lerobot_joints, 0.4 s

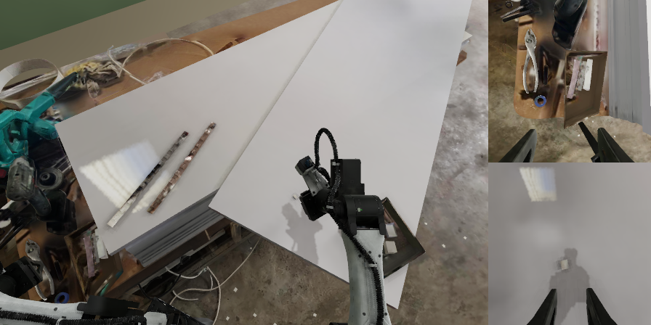R joints 25 126 144 -79 -14 -26, 440 22 273, 32 43 -84, 82 -58 2, 29. L joints 108 92 100 -81 25 43, -34 565 273, 33 38 -87, 86 -50 11, 59. Camera 97 52 970, 46 21 -86, 42 -91 0
{"right_j1.pos": 25.4, "right_j2.pos": 126.0, "right_j3.pos": 144.2, "right_j4.pos": -78.8, "right_j5.pos": -14.5, "right_j6.pos": -26.1, "right_grip.pos": 31, "left_j1.pos": 107.9, "left_j2.pos": 92.0, "left_j3.pos": 100.1, "left_j4.pos": -81.4, "left_j5.pos": 25.3, "left_j6.pos": 42.6, "left_grip.pos": 63}

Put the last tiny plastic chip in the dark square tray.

{"right_j1.pos": 27.3, "right_j2.pos": 130.4, "right_j3.pos": 144.3, "right_j4.pos": -75.6, "right_j5.pos": -15.2, "right_j6.pos": -26.0, "right_grip.pos": 32, "left_j1.pos": 107.9, "left_j2.pos": 92.0, "left_j3.pos": 100.1, "left_j4.pos": -81.4, "left_j5.pos": 25.3, "left_j6.pos": 42.6, "left_grip.pos": 62}
